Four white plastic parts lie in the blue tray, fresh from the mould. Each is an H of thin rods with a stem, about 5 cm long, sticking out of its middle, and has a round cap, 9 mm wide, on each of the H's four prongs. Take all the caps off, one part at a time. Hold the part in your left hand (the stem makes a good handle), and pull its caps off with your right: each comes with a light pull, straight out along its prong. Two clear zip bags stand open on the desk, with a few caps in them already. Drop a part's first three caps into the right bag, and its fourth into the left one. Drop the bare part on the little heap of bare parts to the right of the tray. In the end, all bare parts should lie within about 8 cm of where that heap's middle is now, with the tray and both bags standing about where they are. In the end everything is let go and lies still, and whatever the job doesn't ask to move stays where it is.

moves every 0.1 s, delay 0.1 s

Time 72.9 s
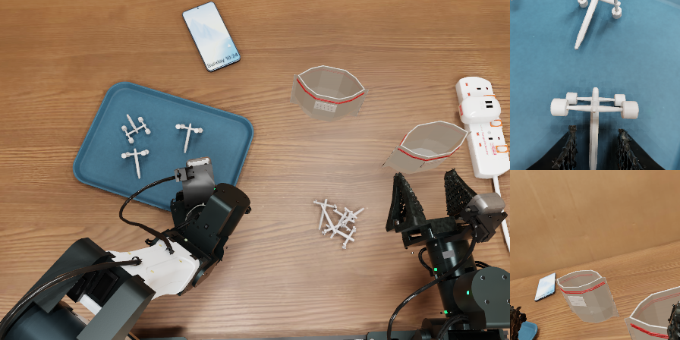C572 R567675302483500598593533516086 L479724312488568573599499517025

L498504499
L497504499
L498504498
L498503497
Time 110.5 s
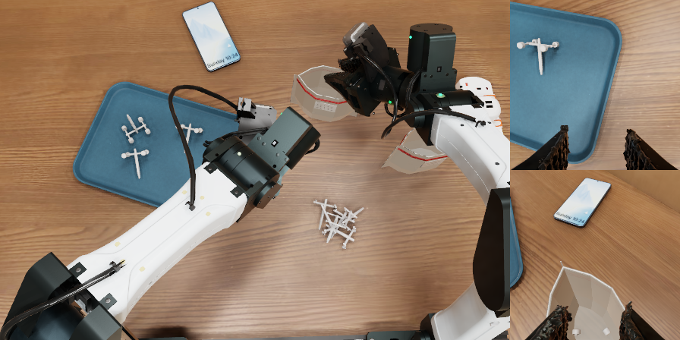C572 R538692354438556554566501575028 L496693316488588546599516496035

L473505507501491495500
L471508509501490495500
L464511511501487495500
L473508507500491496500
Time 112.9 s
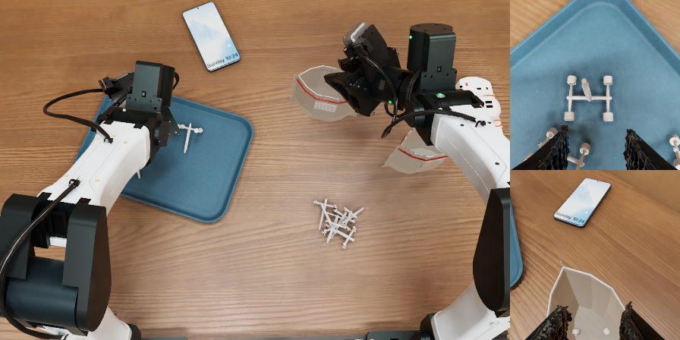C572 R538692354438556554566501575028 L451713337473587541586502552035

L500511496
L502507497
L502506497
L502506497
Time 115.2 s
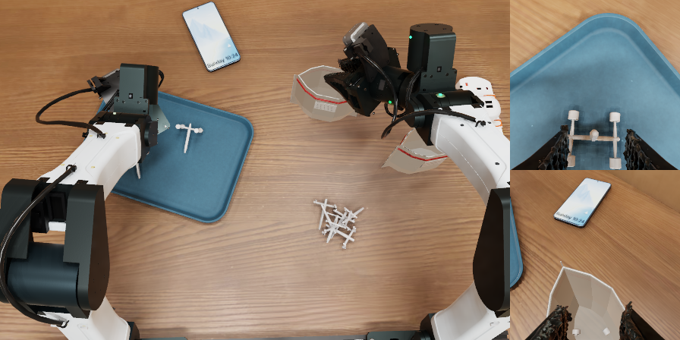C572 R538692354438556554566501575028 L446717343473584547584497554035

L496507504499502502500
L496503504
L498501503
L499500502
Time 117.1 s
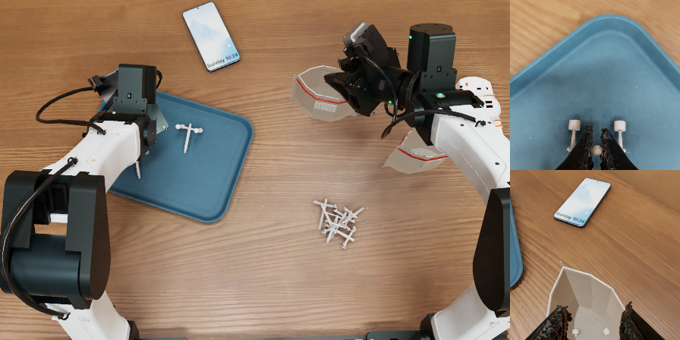C572 R538692354438556554566501575028 L445719345473584547585499552004

hold
hold
L500491499498499497497
L500482499497499494497
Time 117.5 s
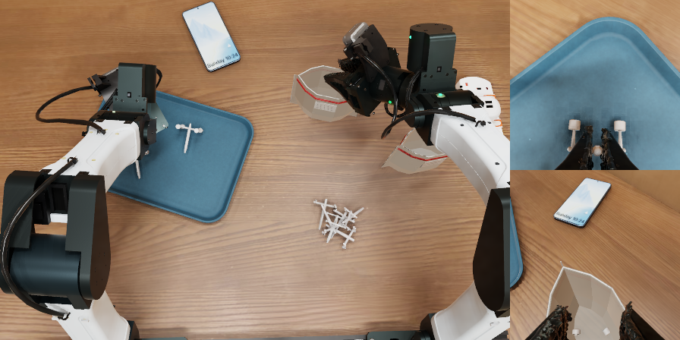C572 R538692354438556554566501575028 L445719344473585545585500552004

L508469501497498488497
L518459502497497484497
L518463505501497486497
L528467505503496485497
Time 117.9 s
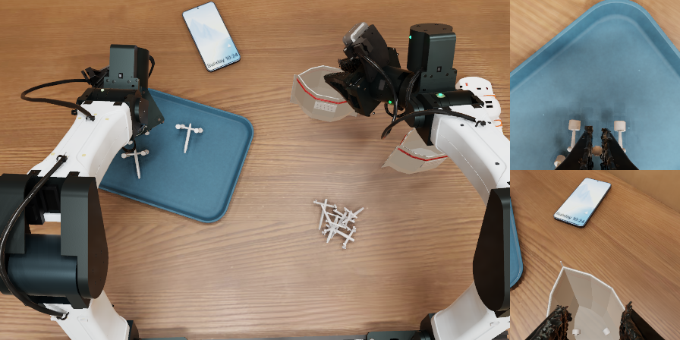C572 R538692354438556554566501575028 L447712343481592535584497554004

L537474498500496484497
L546476495499495482497
L539479500502496486497
L540482498500496485497
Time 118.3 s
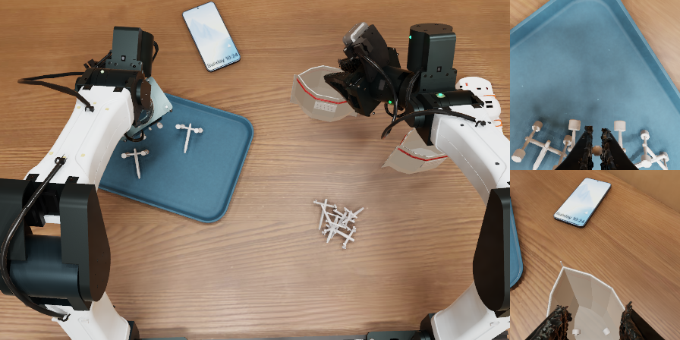C572 R538692354438556554566501575028 L455708341490595530582490557004

L542482494497495484497
L549481494496495482497
L540487497498496486497
L540491495496496486497
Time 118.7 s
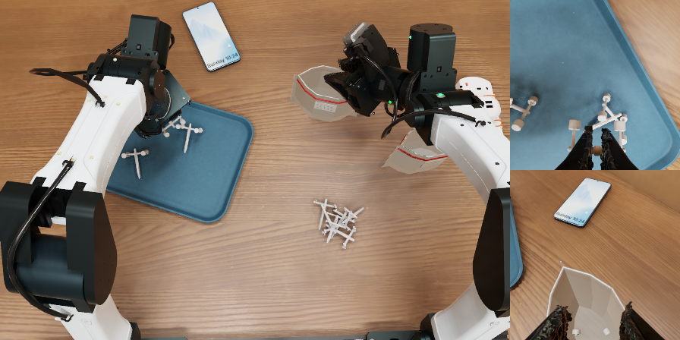C572 R538692354438556554566501575028 L467702340504596527577480560004

L543493490492495485497
L547492491491496483497
L551491491490495481497
L552490490489495481497
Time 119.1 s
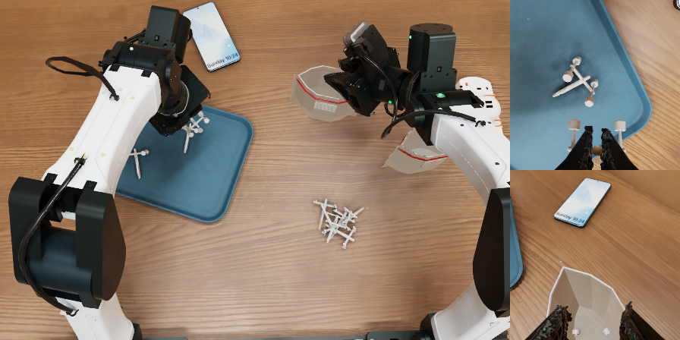C572 R538692354438556554566501575028 L478699338516597519572476565004

L546492490490495483497
R500492500 L548491490488495482497
R500484500499499499500 L549490488486494481497
R500481501 L542492490488495483497
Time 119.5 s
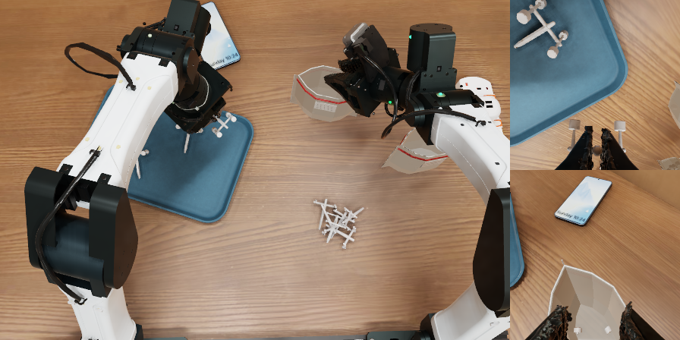C572 R538692353438558553566503575028 L489697336527596510567473570004

R502467501503498499500 L544491488487495483497
R504458498503496498500 L547489487485495482497
R504456499505496498500 L542491489487496484497
R509448496508496499500 L542491488486496484497
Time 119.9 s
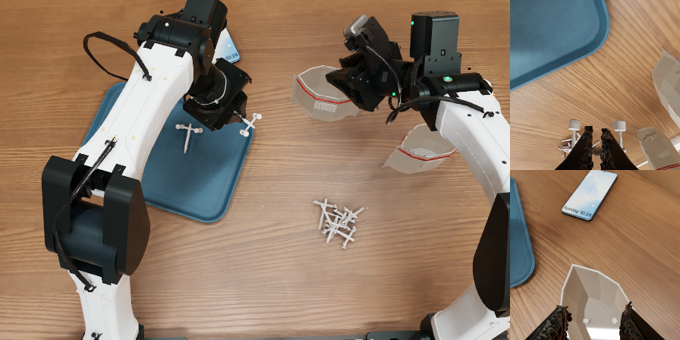C572 R538687353438562548565506576028 L500695335541591501559472576004

R514447489507495499500 L541490487485496484497
R518447487506495499500 L542489487485496484497
R524452483507493499500 L544489486484497484497
R527459476507490498500 L545488485483497485497
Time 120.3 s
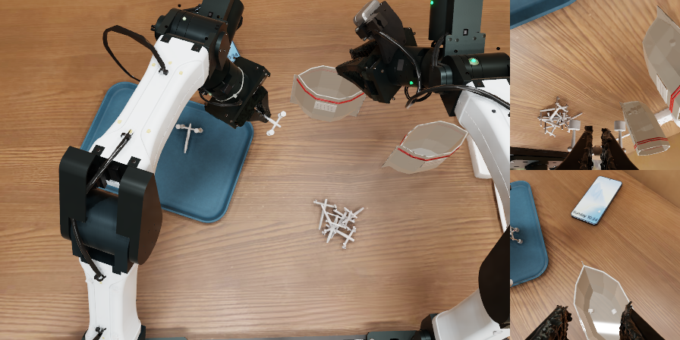C572 R541676349438564545562506578028 L511692333553584493553474581004

R527467473506489498500 L544488486483497485497
R525468471508487499500 L544488485482497485497
R522469468509486500500 L543488485481497485497
R521469468510486500500 L542488485480497486497
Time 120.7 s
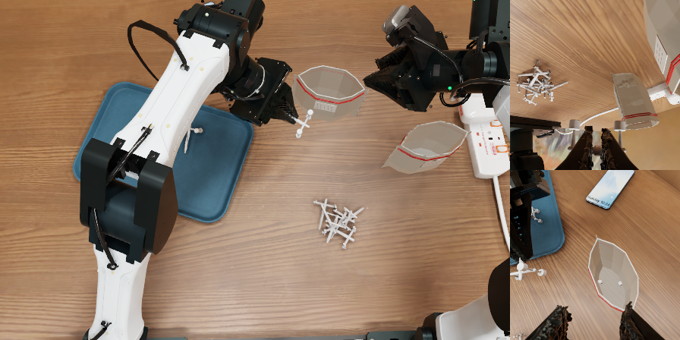C572 R551669338436568535555509583028 L524690331565574482547479586004

R518478468511486502500 L545486484479497485497
R515488470511487503500 L546485483478497485497
R511495474510489503500 L541486483480497487497
R507502478507492503500 L536487485481498488497
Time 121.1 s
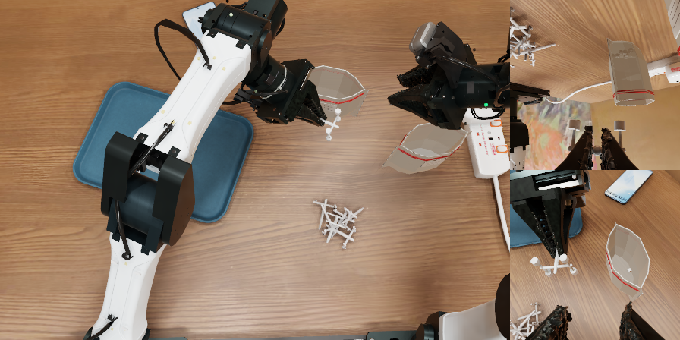C572 R557666329432566531545505589028 L535688328574562472543489590004

R504504482505494503500 L531487488484498489497
R503504484503496503500 L528488490486498490497
R502503486503497503500 L525490489487499492497
R502502487502498504500 L521491489487499493497
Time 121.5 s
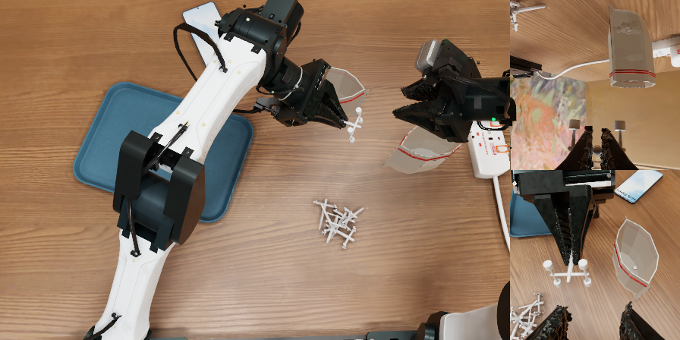C572 R558668326430565529540502591028 L542685327579553469540495592004

R502500489502499504500 L519493490489500494497
R501498491502499503500 L517493490490500494497
R501497492502500503500 L517494491491500494497
R501497493501500503500 L517494490490501495497
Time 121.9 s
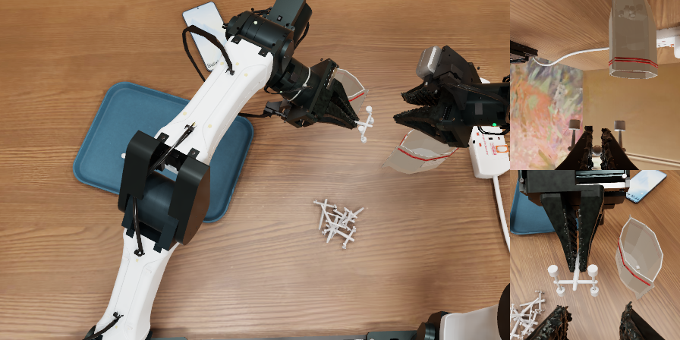C572 R558669325429564529539502592028 L546684327582548468538497592004

R501497493501500503500 L515497488490501496497
R501497493501500503500 L512498489491501497497
R500497494 L509498490493501497497
R499498496 L507499490493501498497
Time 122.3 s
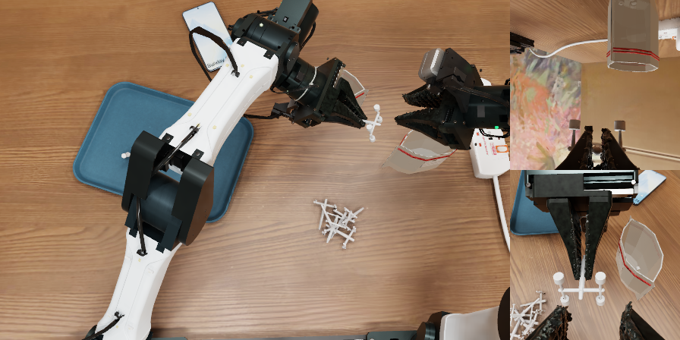C572 R559668324428563530539501592028 L548683326583545466538500593004

R500499498 L506499491494501498497
L506500490494501498497
L506500491495502498497
L505500491495502499497
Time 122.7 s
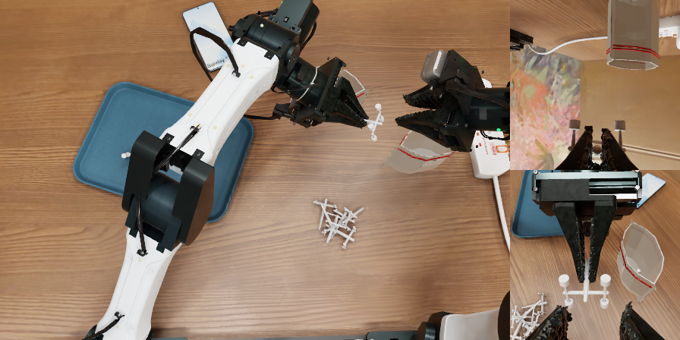C572 R559668323427562530539501592028 L549683325583543465538501593004

L503500493496501499497
L501501497
L499502498
hold
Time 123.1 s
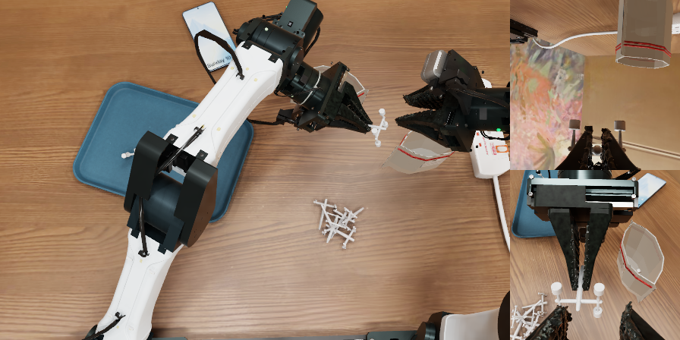C572 R559668323427562530539501592028 L550683323583541463539504592004

hold
R494507504
R489511507500500498500
R489510506
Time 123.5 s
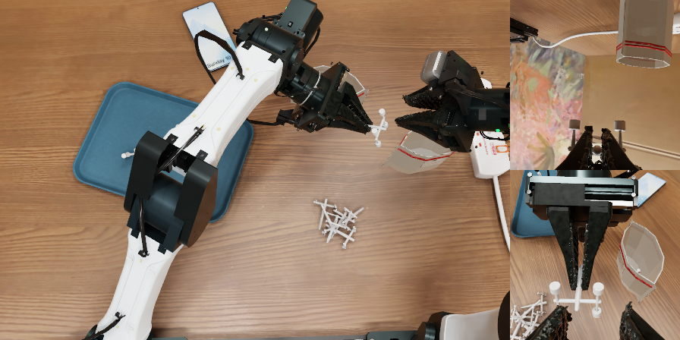C572 R558669324428561531539500592028 L550683323583541463539504592004

R487511504497501498500
R489512505497501498500
R490512504497501498500
R491511504497501498500
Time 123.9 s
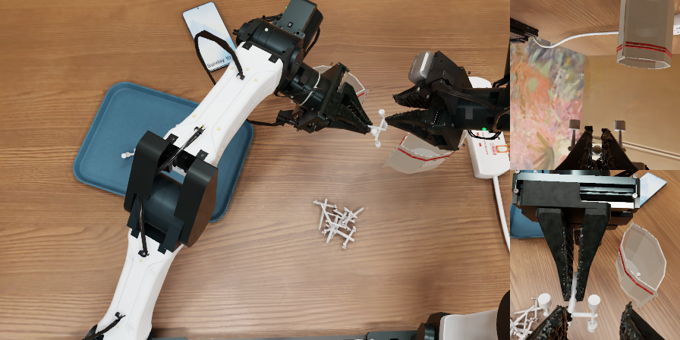C572 R556671326427562531539500592028 L550683323583541463539504592004

R492511504497501499500
R493510504497501499500
R493510504497501499500
R491511503498501500500
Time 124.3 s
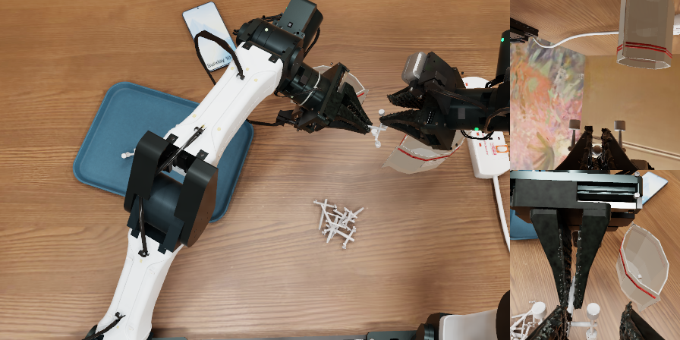C572 R554673326427561531539500592028 L550683323583541463539504592004

R491511503
R493509501497501500500
R495505501
R495504501
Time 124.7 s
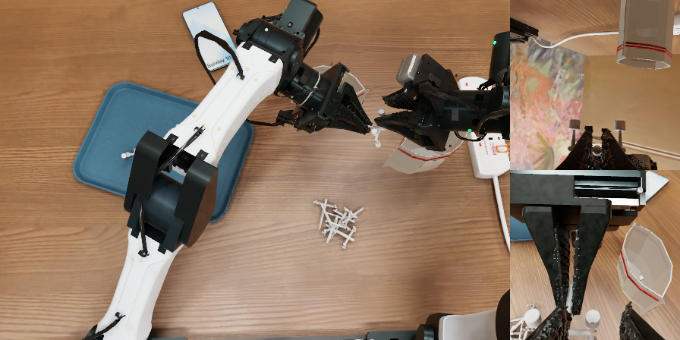C572 R553675327427561531540501592028 L550683323583541463539504592004

R495503502
R495502502
R496502502
R497502501
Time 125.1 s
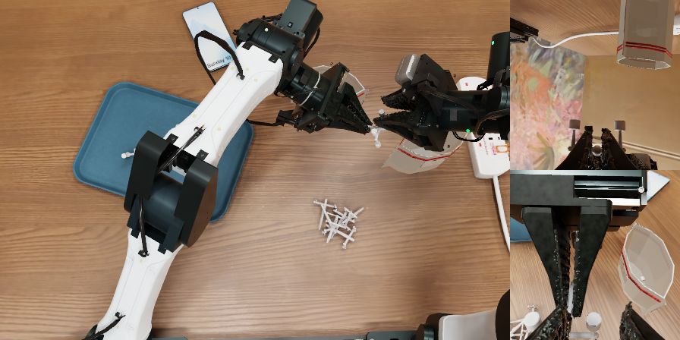C572 R552675327427561530540502592028 L550683323583541463539504592004

R499502502
R500502501
R501502501
hold
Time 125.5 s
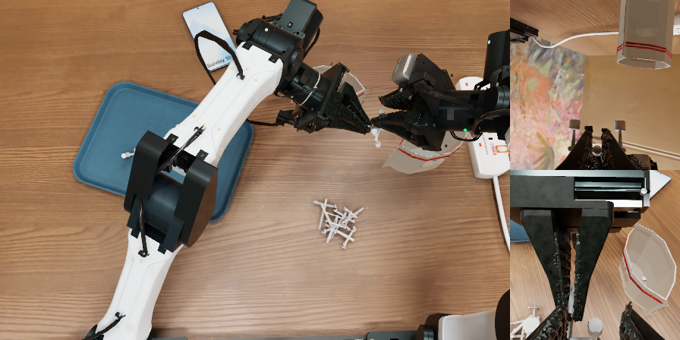C572 R552676327428562530540502592028 L550683323583541463539504592004

hold
hold
R500501501500500500472
R500501501500500500472
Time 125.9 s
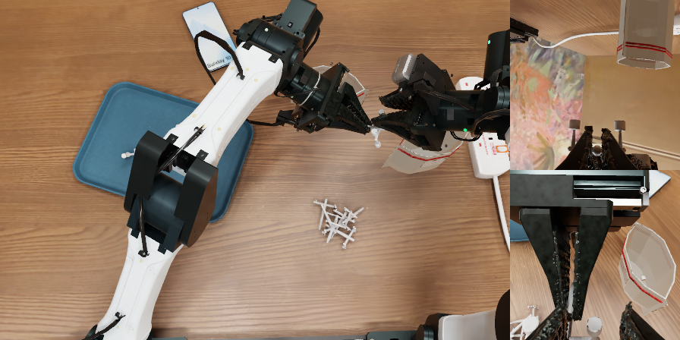C572 R552676327428562530540502592008 L550683323583541463539504592004

R500501500500500500493
R500501500500500500493
R500501500500500500493
R498493503
R496485505
R494480507
R492475508
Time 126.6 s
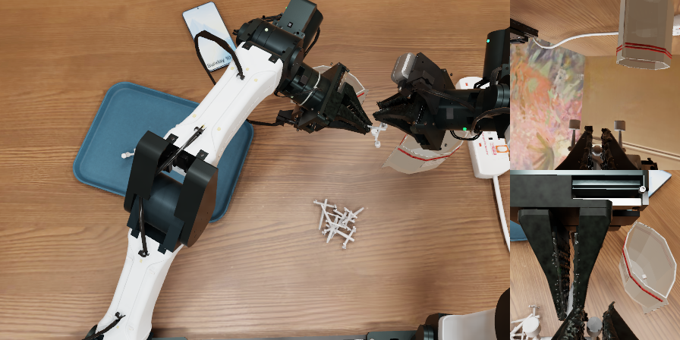C572 R551675327429564529541504591008 L550683323583541463539504592004

R492471509503499501493
R493471506
R502470503502500502493
R510468501502500503493
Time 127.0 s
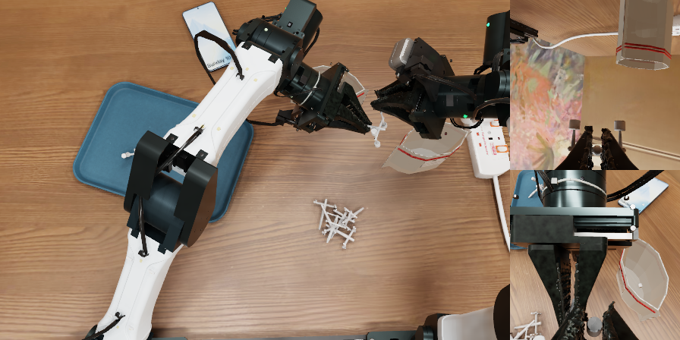C572 R549668328428563529540503592008 L550683324583541463539504592004

R522483498502500503493
R531499498503500503493
R530508497503499502493
R527517498504498502493
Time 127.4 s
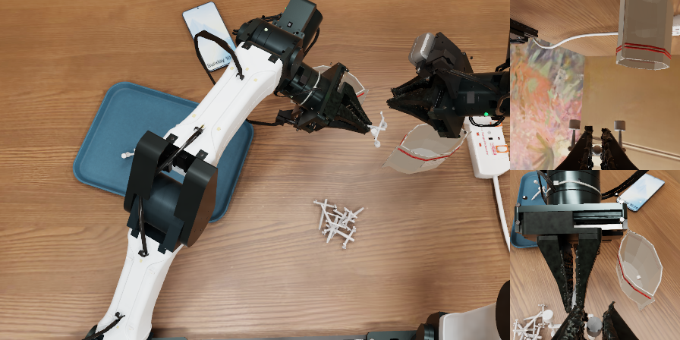C572 R557667328428563530542505591008 L550683324583541463539504592004

R526524498504497502493
R529529499504497502493
R521520500504497502493
R520519500505498502493
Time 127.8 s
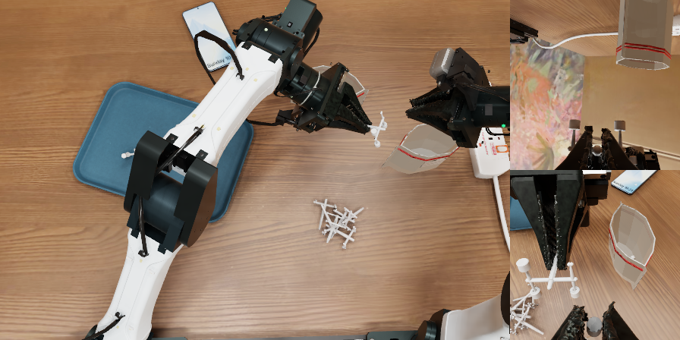C572 R565675327428563529542505591008 L550683324583541463539504592004

R523521499505498502493
R529527499504499502493
R521521499503498502493
R520520499504498502493
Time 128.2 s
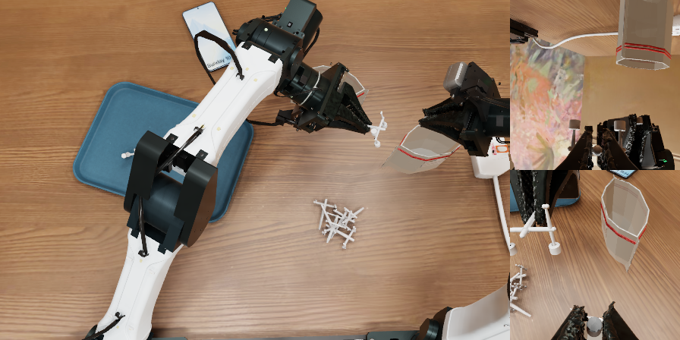C572 R573685327428563530542505591008 L550683324583541463539504592004

R523522499504498502493
R521520499504499502493
R518518498503499502493
R515513498504499501493
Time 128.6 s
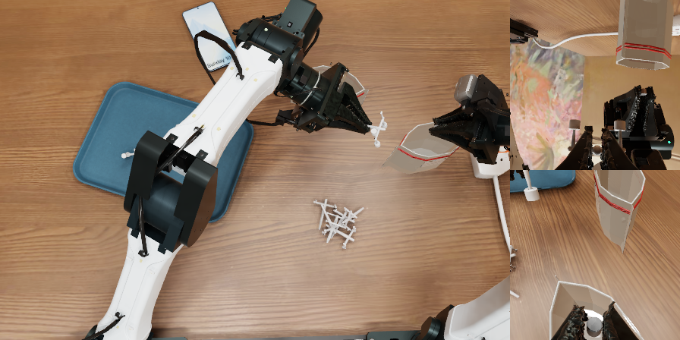C572 R579691327428562530541504591008 L550683324583541463539504592004

R512508499503499501493
R508504499503500502493
R504498500503500501521
R504493500503500501521
